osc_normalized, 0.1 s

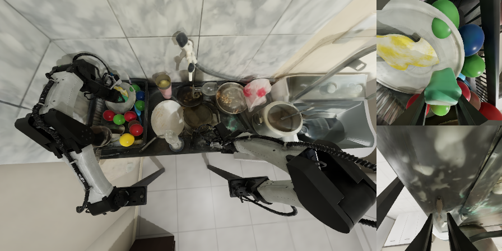R 221 -245 17, 4 -28 -96, 99 -10 7, 25. L 511 378 92, 10 -23 -97, -35 -92 18, 46. Camera 172 10 666, 27 -5 -96, -6 -100 3

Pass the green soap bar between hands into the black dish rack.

[-0.001, -0.002, -0.024, -0.008, 0.022, 0.000, 0.47, -0.011, 0.002, -0.037, 0.002, -0.006, -0.001, 0.98]
